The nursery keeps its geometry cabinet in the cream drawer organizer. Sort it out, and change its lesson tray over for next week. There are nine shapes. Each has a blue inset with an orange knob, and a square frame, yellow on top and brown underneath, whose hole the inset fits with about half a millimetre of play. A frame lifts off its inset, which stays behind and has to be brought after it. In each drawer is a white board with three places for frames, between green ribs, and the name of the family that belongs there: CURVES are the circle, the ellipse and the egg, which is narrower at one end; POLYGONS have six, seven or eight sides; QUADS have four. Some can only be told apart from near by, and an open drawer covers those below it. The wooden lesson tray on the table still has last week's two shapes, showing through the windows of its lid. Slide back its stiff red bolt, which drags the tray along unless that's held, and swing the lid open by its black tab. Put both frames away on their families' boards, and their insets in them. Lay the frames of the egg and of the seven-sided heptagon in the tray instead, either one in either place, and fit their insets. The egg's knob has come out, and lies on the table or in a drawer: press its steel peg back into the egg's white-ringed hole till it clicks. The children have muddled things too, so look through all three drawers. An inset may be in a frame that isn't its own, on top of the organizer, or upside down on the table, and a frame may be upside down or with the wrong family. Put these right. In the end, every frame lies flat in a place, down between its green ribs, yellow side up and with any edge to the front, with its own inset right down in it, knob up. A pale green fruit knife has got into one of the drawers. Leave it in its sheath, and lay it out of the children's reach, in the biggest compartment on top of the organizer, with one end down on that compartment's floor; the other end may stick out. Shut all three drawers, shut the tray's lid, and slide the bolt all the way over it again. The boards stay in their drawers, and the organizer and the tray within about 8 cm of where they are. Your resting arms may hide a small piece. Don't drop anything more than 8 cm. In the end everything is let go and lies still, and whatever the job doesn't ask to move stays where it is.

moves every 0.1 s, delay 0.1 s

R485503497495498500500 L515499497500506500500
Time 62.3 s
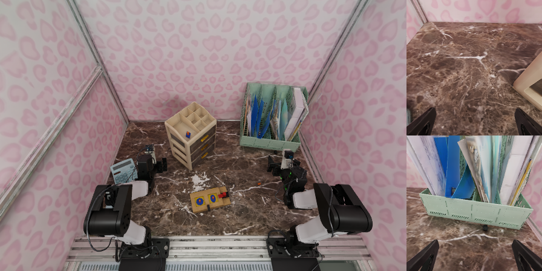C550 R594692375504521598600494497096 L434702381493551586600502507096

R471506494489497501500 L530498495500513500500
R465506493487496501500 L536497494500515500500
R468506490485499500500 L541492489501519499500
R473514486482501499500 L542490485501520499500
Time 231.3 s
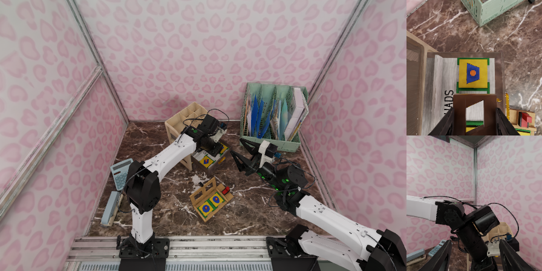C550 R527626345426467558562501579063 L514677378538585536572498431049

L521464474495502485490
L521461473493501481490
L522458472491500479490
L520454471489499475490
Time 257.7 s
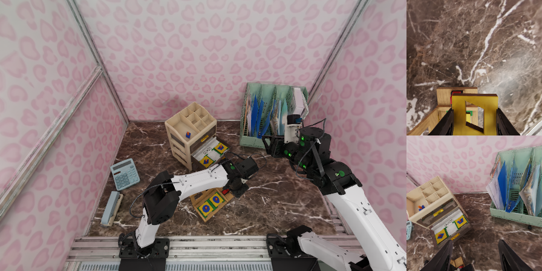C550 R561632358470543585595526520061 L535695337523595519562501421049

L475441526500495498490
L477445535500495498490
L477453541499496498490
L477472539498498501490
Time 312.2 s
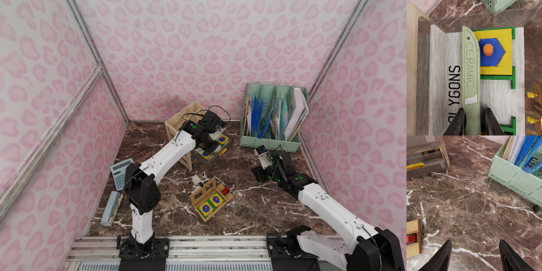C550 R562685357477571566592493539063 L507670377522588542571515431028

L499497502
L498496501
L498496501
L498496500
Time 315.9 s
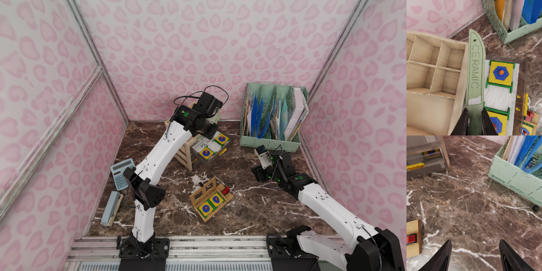C550 R562685357477571567592493539063 L505646382521581555582516445017

L493492521509475491490
L492492520509474490490
L489494518509473490490
L487494516508473490490
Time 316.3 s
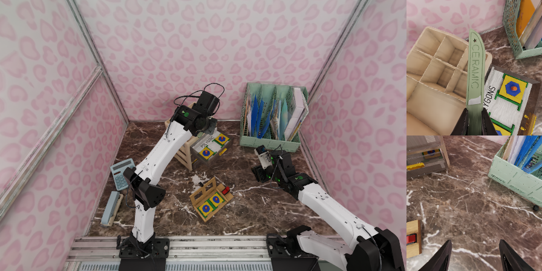C550 R562685357477571567592493539063 L501643387513575565593513466017

L483494514508473491490
L480492513509473490490
L477492513510473491490
L476493511510473491490
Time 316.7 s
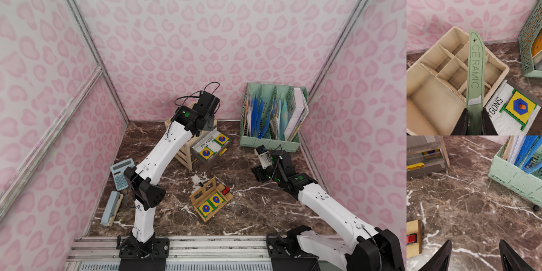C550 R562685357477571567592493539063 L497641390502570571599507490017

L473491511510473490490
L470489511511472490490
L468490511512472490490
L467492511512473490490
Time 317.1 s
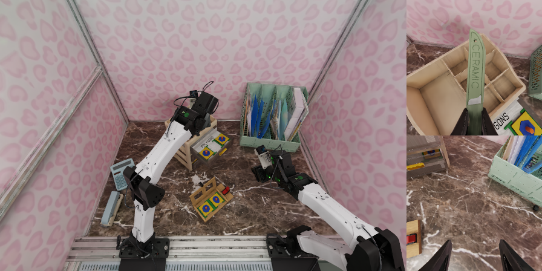C550 R562685357477571567592493539063 L489640393488565575598498518017

L467495511513474490490
L467495512514474490490
L471502511513477491490
L477507510513481493490
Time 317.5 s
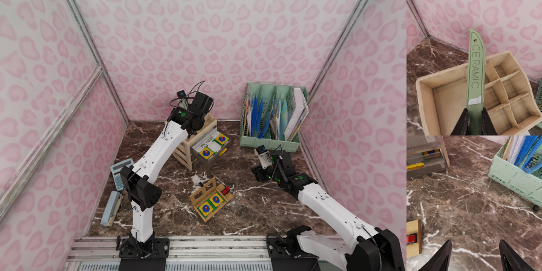C550 R562685357477571567592493539063 L480641396475560576591487540017

L485508507510486495490
L492507505508491496490
L496504505507494497490
L497506503505496498490
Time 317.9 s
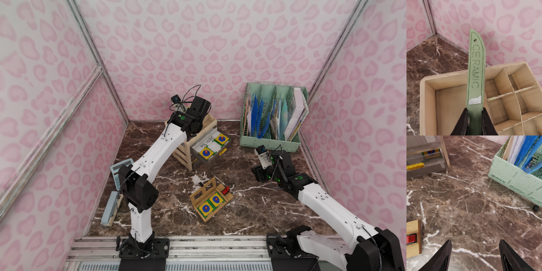C550 R562685357477571567592493539063 L476645398469557576585481549017

L497503503504497499490
L497503502504497500490
L496503502504498500490
L496505501503498500490
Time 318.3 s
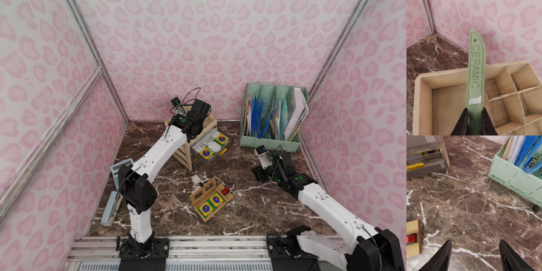C550 R562685357477571567592493539063 L476648398469556577584479550017

L496505501503498500490
L497504502503498500490
L497503501502498500490
L497500501502498500490
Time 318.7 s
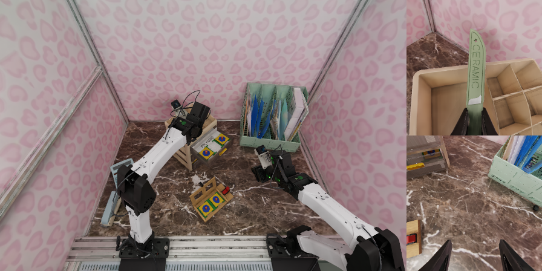C550 R562685357477571567592493539063 L475650398469556577584478550017

L497498501502498501490
L497498501502498501490
L497499500
L497499500
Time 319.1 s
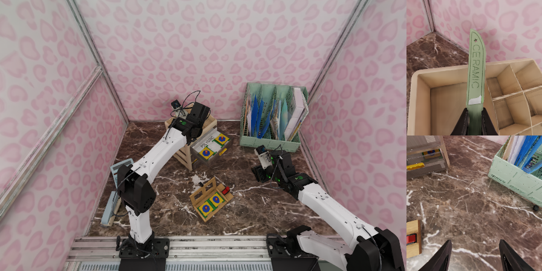C550 R562685357477571567592493539063 L475650399469555577584478550017

L497499500
L498499500
hold
hold
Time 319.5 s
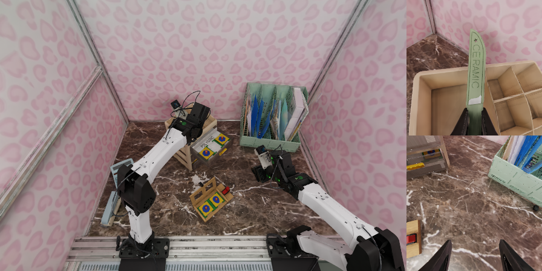C550 R562685357477571567592493539063 L475650399467554578583478551017

hold
hold
hold
L501504500
L501507500
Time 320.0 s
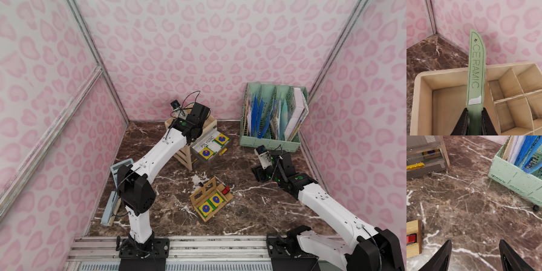C550 R562685357477571567592493539063 L475650399467554578583478551017

L501507500
L501507500
L502506501
L501505500
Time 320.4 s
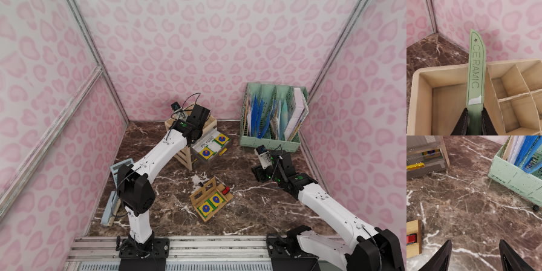C550 R562685357477571567592493539063 L474653398466554577583478551017

L502504501
L502504501
L502502501
L501501500
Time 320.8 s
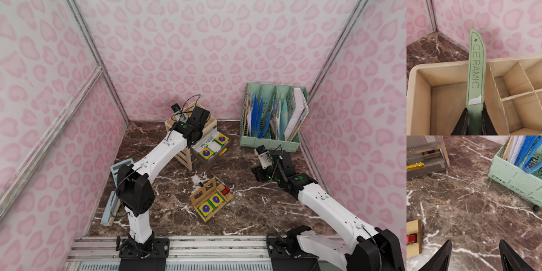C550 R562685357477571567592493539063 L474655398467554577583478551017

L501500500
hold
hold
hold
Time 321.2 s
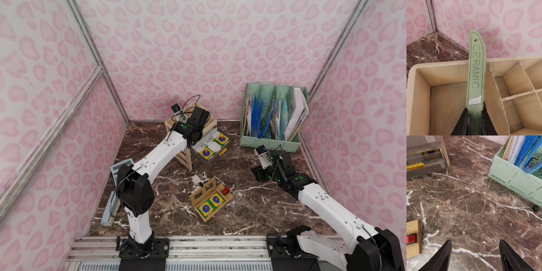C550 R562685357477571567592493539063 L474655398467554577583478551017

hold
L501501500500500500514
L501500500500500500512
L500500500500500500510
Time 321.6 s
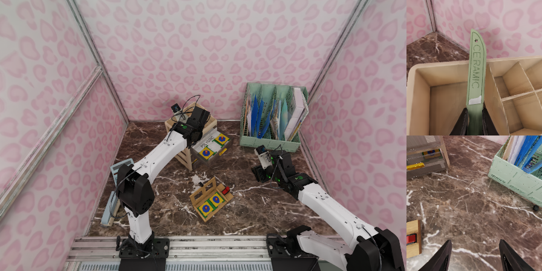C550 R562685357477571567592493539063 L475655399467554578583478551023

hold
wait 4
L503492495
L506482490
L507474486
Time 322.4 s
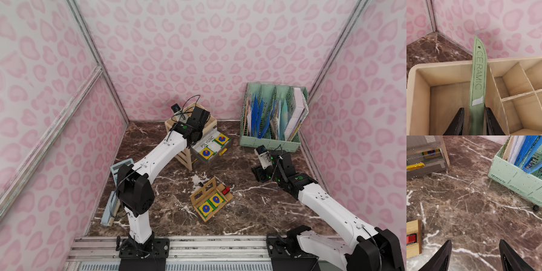C550 R562685357477571567592493539063 L475654398466554577583478551028

L508467484
L506471482499501501500
L504476480497502502500
L509483471495508506500
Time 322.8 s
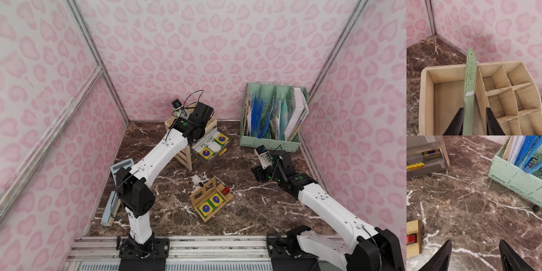C550 R562685357477571567592493539063 L478645395468552579583475550028

L514487463493514508500
L517495458492519510500
L517504457490523511500
L517516459488524512500
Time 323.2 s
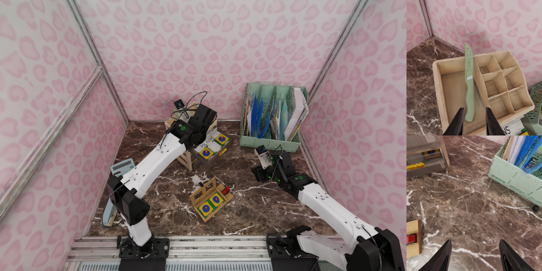C550 R562685357477571567592493539063 L481639384475553581589480540028

L519522461487526511500
L519527462487526510508
L518529462487526508508
L515521474490520505500
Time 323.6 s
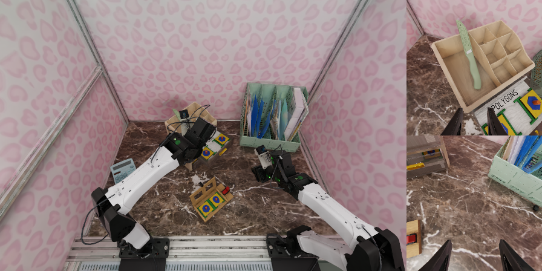C550 R562685357477571567592493539063 L484644370487559580598493521033

L515521473491520504506
L514524471490520504506
L513525472490519504500
L511523469489519503506
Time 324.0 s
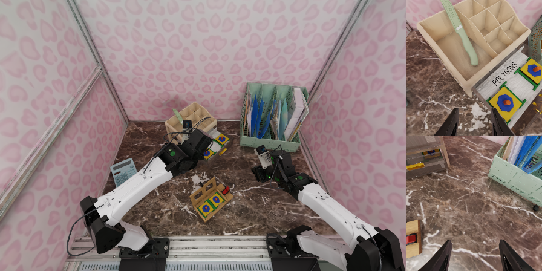C550 R562685357477571567592493539063 L486650361497565576600499504040

L510524466489520502506
L509524468489518503500
L508524464488520503507
L507524462487521503506
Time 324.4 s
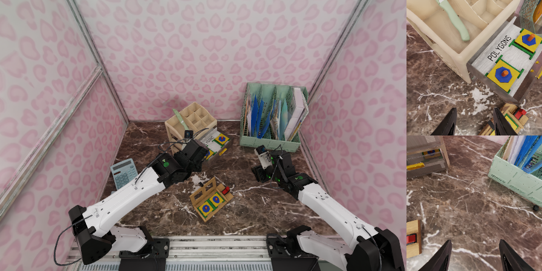C550 R562685357477571567592493539063 L486655352508571570599500490047

L505524465487519503500
L504521461487520503506
L504520458487522504506
L504519463488519504500
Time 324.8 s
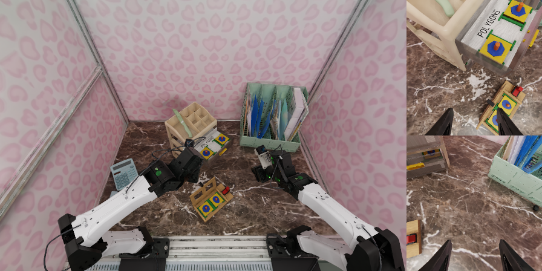C550 R562685357477571567592493539063 L486659342517576562597499474055

L503519461488521504505
L504520458488523504505
L507524455488527505500
L510524457490529505500
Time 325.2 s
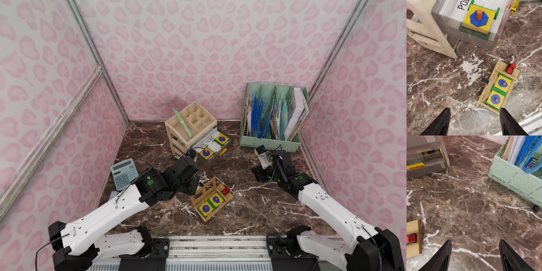C550 R562685357477571567592493539063 L485663331526581552590499457061

L518531467492529505500
L525538474494528505500
L526534482496523503500
L530533490498519500500
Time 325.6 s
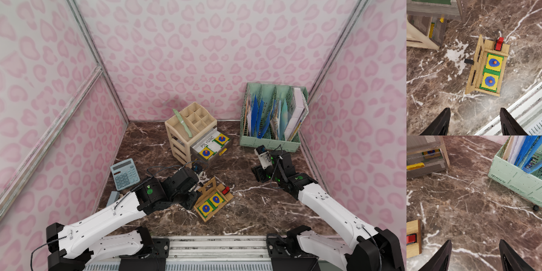C550 R562685357477571567592493539063 L488672321532586540578500437061

L532533496499516499500
L530533499499513499500
L529535500499512498500
L528535501499510497500
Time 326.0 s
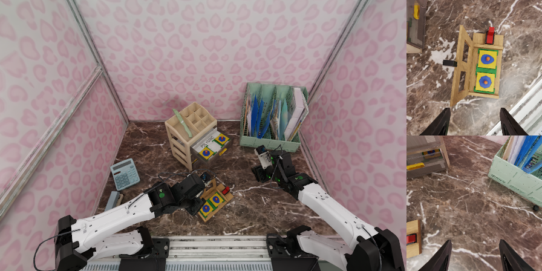C550 R562685357477571567592493539063 L493683320535587536570502428061

L527539501499509497500
L525539500499508497500
L521527499500507497500
L518518499500506496500
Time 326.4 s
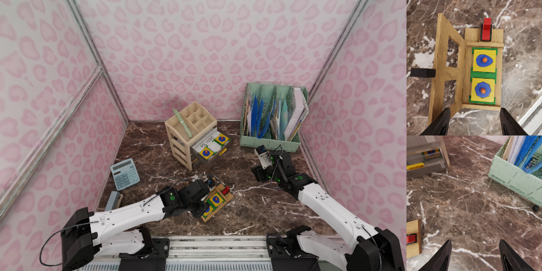C550 R562685357477571567592493539063 L497696321535587534566502425061

L516513499500505496500
L513516498499505497500
L510520497498505499500
L509520496498505499500
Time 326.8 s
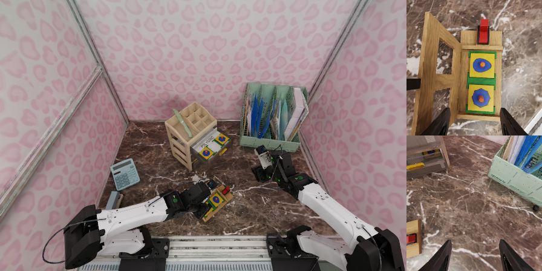C550 R562685357477571567592493539063 L499700321538585535565502424061

L509519496498505499500
L509515496498504499500
L509513496497504499500
L508513496497504499500
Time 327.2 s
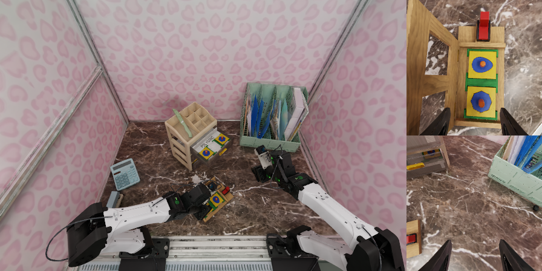C550 R562685357477571567592493539063 L500704322539585535565502424061

L506515495497504500500
L505516494497504501500
L505516495497504500500
L506515495497504500500
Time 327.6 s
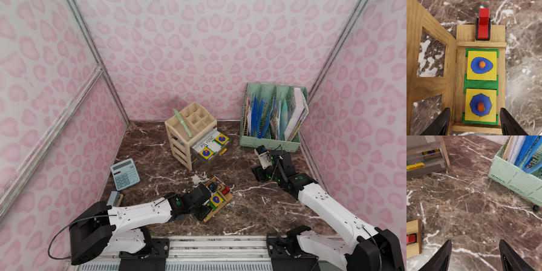C550 R562685357477571567592493539063 L500707322539585535565502424061

L505513495497504500500
L506509495497504500500
L505507495497504500500
L505507494497504500500
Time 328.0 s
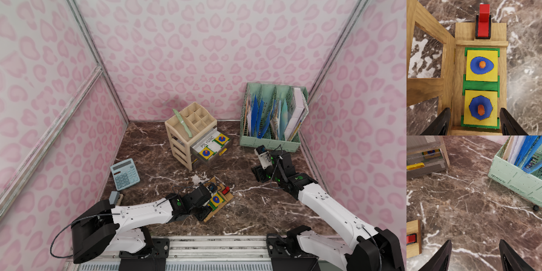C550 R562685357477571567592493539063 L501708322539585536565502424061

L504507494497504501500
L504508494497504501500
L503507494497504501500
L502504496498503500500
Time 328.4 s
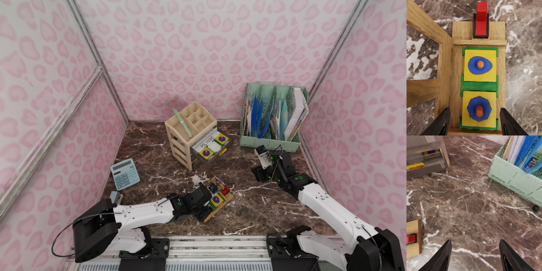C550 R562685357477571567592493539063 L501709321539585534564501423061

L502501497
hold
hold
hold
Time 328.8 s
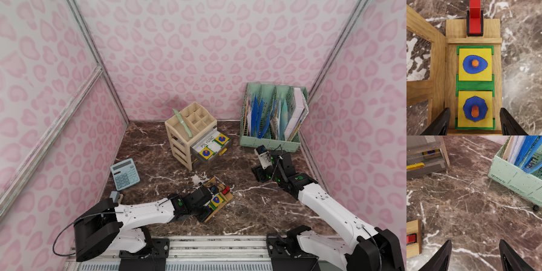C550 R562685357477571567592493539063 L502710320540586532562500422061

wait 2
L500505501
L500509501500498501500
L500512501
L500511501
